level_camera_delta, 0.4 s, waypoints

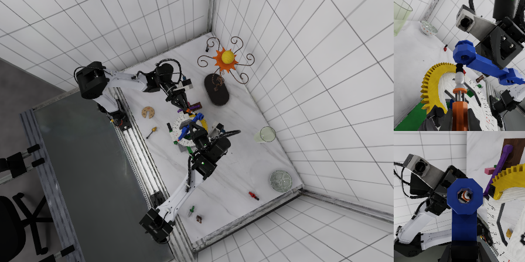R -21 734 154, -45 34 83, 13 94 -31, 25. L -57 774 252, 61 10 -79, -56 -65 -51, 16. Camera 976, 0 98 17, 100 0 0

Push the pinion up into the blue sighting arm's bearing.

R502501500500502499475 L506494498501502496484
